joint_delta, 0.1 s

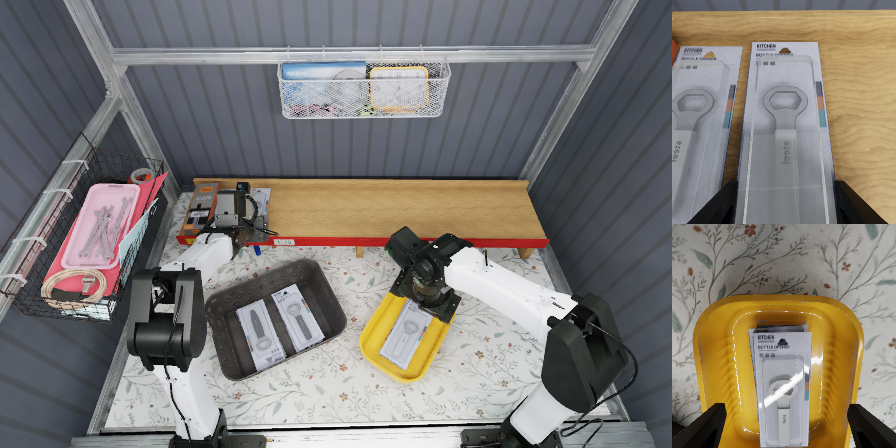R joints 36 96 76 -66 12 70, 277 -147 121, 16 -13 -98, -58 -82 1, 86. L joints -4 110 76 -10 -2 1, 522 274 115, 72 -3 -70, -4 -100 0, 69. Camera -107 54 902, 62 -1 -78, -2 -100 -1

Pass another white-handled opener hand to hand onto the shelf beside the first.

R490511482536497489501 L494502506500486506513
